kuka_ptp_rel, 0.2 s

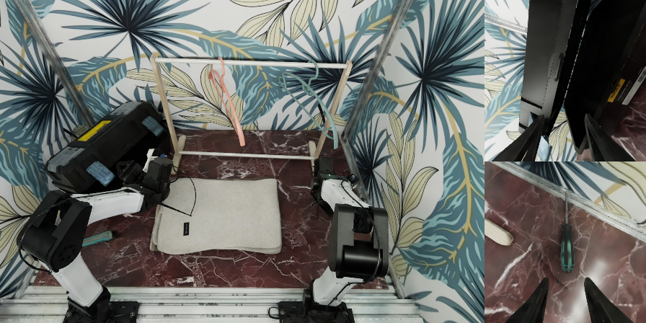R joints -7 92 56 -34 23 50, 331 -410 68, 25 -43 -87, -87 -49 -1, 48. L joints -25 99 53 9 -75 37, 403 295 168, 59 79 -17, 12 -30 -95, 57. Camera -144 -86 884, 63 -1 -77, 0 -100 1

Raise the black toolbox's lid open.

R: GRIP(48.3)
L: PTP_REL {A1 0.33, A2 2.51, A3 -0.27, A4 21.09, A5 1.47, A6 18.47}
L: GRIP(56.9)
